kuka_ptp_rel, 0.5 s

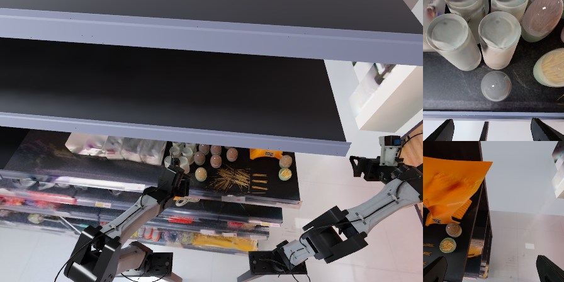R joints -64 91 95 -62 -49 -48, 273 -524 313, 83 1 -56, -1 -100 -3, 92. L joints -27 73 36 -17 -13 -17, 296 141 87, 61 -6 -79, -11 -99 0, 78. Camera -99 8 981, 56 -2 -83, -1 -100 1

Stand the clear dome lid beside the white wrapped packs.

L: PTP_REL {A1 1.31, A2 14.02, A3 0.34, A4 13.83, A5 0.75, A6 1.07}
L: GRIP(76.7)
